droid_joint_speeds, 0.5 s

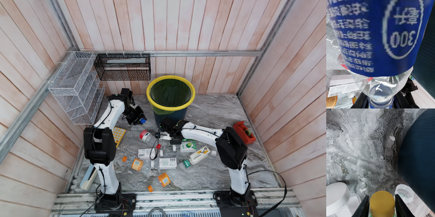R joints 48 117 86 -45 19 -43, 333 -18 58, 40 -5 -91, 92 -2 40, 35. L joints -6 110 98 -68 30 -39, 388 175 158, 10 -51 -86, 48 -73 49, 29. Camera -121 69 891, 63 -2 -77, -3 -100 0

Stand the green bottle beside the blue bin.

[-0.39, -1.11, -1.10, 0.94, -0.28, -0.27, 0.69, -0.25, -0.32, -0.23, -0.20, 0.38, -0.69, 0.76]
